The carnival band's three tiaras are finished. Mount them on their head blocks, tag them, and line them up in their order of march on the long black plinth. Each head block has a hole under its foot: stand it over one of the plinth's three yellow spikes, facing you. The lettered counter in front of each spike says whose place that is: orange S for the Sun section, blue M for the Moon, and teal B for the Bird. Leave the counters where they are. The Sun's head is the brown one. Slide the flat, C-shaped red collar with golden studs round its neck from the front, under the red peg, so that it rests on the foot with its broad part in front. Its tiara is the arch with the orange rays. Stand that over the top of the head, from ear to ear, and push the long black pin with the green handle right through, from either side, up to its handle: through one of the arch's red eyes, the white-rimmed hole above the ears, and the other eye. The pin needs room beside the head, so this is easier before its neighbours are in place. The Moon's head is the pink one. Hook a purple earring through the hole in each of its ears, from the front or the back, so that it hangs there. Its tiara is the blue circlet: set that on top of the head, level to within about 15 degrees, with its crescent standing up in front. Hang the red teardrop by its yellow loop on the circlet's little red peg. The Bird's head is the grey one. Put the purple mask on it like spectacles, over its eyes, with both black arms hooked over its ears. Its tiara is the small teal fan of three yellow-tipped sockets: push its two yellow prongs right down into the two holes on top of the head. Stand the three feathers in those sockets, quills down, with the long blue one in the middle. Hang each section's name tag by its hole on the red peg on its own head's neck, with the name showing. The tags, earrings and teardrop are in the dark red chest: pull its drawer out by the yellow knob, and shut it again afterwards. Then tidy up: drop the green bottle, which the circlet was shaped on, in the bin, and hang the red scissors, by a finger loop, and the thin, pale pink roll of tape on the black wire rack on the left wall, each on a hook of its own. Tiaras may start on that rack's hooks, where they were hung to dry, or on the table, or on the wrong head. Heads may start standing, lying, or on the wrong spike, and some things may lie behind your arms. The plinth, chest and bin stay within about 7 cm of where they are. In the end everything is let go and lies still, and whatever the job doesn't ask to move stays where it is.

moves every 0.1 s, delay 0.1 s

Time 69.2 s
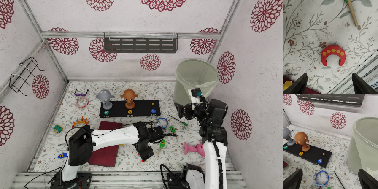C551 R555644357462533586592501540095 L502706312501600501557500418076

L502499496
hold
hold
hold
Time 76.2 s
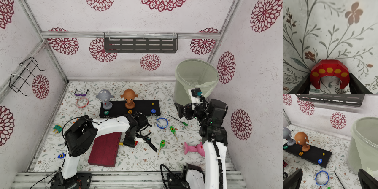C551 R555644357462533586592501540095 L486721334499600502476501403063

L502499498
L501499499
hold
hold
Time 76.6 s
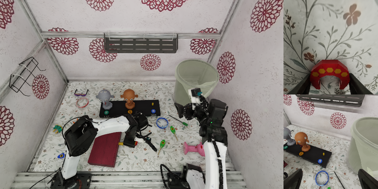C551 R555644357462533586592501540095 L486721334499600501476501403063

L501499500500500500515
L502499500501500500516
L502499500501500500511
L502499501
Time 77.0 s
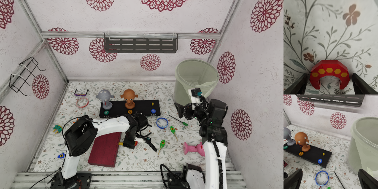C551 R555644357462533586592501540095 L486721333500600501476500403077

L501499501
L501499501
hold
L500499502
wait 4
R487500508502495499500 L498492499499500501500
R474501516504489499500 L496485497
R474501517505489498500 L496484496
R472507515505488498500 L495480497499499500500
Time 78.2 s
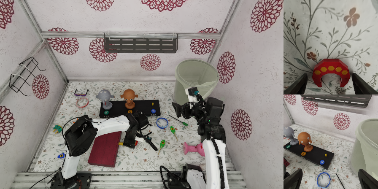C551 R549645361455533583588500548095 L487719334499600500476500403077

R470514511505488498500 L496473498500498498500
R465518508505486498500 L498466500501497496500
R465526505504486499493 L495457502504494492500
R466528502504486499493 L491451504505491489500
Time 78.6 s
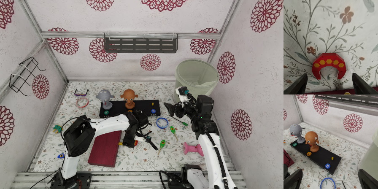C551 R539651364445533577581499559093 L486714333499600501477501403077

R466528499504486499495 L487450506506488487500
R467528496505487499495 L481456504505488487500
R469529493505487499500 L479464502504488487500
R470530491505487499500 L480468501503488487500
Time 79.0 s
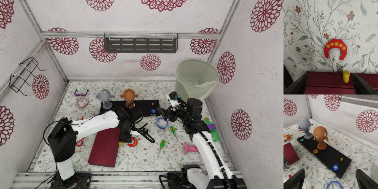C551 R529662363436533569573498569085 L481700336510599509489510401077

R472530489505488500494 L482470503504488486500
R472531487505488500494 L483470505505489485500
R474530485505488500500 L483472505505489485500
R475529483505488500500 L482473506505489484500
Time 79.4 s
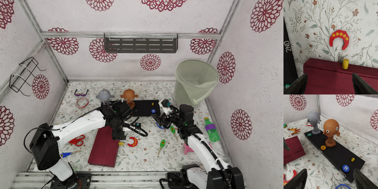C551 R521674359429534561564498576079 L473692337519597515503515401077

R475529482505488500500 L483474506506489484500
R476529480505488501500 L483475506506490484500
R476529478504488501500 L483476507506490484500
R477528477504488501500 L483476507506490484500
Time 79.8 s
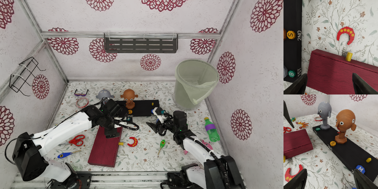C551 R514686353423535553556498583079 L465685339528593523517519403077

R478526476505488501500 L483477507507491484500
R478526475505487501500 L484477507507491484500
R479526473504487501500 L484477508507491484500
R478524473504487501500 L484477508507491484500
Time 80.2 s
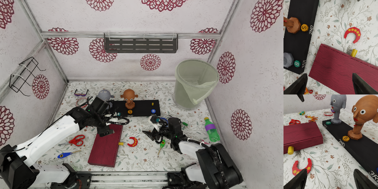C551 R507697346418536543546498589079 L457680341535588532531521407077

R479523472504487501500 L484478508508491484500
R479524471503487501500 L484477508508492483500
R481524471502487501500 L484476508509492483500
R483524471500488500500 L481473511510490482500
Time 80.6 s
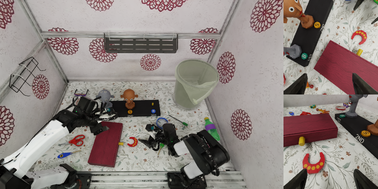C551 R501708337414539532535500594079 L449675343540582541545521413077

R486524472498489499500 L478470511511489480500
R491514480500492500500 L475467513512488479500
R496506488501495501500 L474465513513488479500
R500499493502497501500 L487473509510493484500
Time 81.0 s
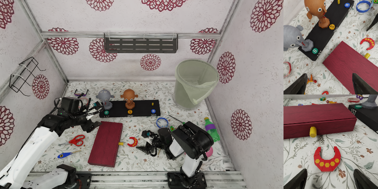C551 R497715332412541525528502596079 L437669347543572554563519425077

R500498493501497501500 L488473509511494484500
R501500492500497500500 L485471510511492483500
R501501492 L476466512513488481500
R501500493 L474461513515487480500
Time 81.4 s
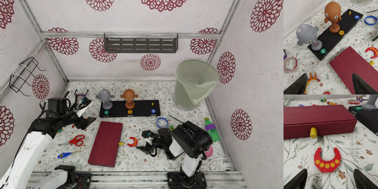C551 R497714331412540524527501596079 L429663349543563565576513436077

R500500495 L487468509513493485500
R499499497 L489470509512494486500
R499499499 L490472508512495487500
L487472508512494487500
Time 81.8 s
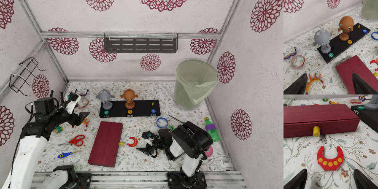C551 R497715330411540523525501597079 L422657352542553574585506448077

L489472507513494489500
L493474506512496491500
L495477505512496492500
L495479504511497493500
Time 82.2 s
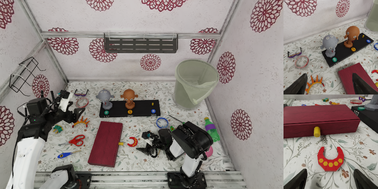C551 R497714330411540523525501597079 L418653354539546580590500456077

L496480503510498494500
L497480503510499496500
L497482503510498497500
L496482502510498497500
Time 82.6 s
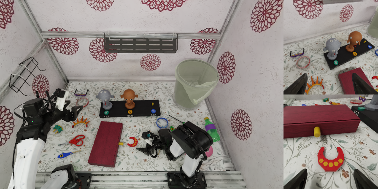C551 R497714330411540523525501597079 L416652354537542583592497461077

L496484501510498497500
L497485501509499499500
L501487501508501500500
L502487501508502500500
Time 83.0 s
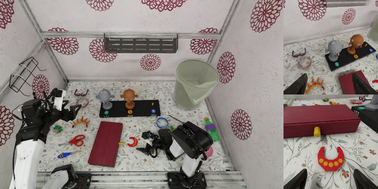C551 R497714330411540523525501597079 L414651354535540585593495464077

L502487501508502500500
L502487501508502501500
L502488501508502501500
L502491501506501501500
